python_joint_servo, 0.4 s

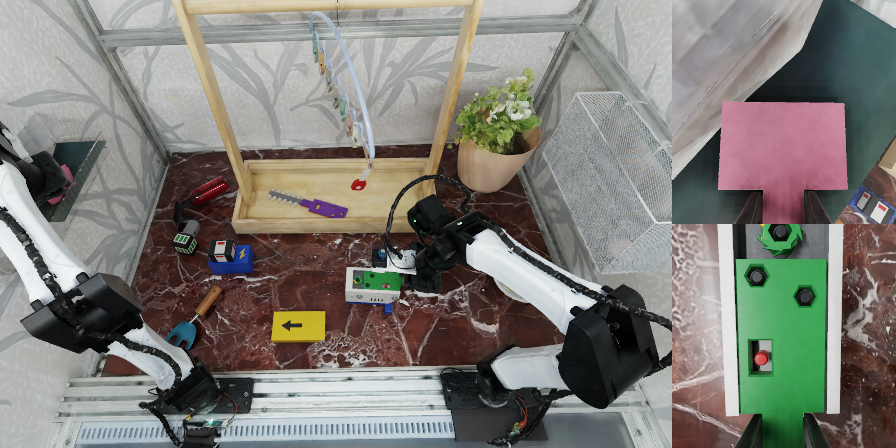R joints 29 76 55 -56 -15 -54, 207 -138 115, 6 33 -94, 100 -9 3, 22. L joints 41 99 129 -86 4 2, 295 538 355, 46 31 -83, 59 -81 3, 23. Camera -145 2 867, 56 1 -83, -2 -100 -3
right.servo_j([0.512, 1.328, 0.955, -0.976, -0.269, -0.943])
right.gripper.move(0.022)
left.servo_j([0.707, 1.725, 2.244, -1.506, 0.062, 0.038])
left.gripper.move(0.023)

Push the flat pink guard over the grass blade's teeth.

right.servo_j([0.502, 1.325, 1.031, -1.060, -0.288, -0.932])
right.gripper.move(0.000)
left.servo_j([0.707, 1.656, 2.261, -1.480, 0.088, 0.008])
left.gripper.move(0.000)
